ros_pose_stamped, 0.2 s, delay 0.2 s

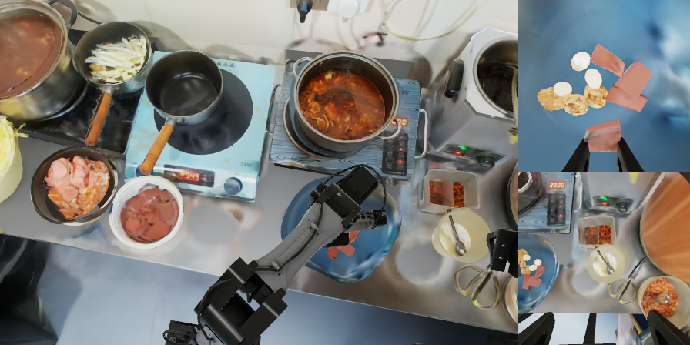R 272 -277 321, 49 -1 -87, 0 -100 2, 92. L 293 12 88, 4 -13 -99, -97 -24 -1, 26. Camera 89 139 1018, 32 5 -95, 17 -99 0
right_pose: {position: {x: 0.2721, y: -0.2770, z: 0.3213}, orientation: {x: 0.968, y: 0.005, z: 0.252, w: 0.008}}
right_gripper: {position: 0.0920}
left_pose: {position: {x: 0.2933, y: 0.0121, z: 0.0885}, orientation: {x: 0.785, y: -0.615, z: 0.057, w: 0.039}}
left_gripper: {position: 0.0260}

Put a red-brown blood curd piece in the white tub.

left_pose: {position: {x: 0.2814, y: 0.0236, z: 0.1098}, orientation: {x: 0.786, y: -0.615, z: 0.043, w: 0.039}}
left_gripper: {position: 0.0252}
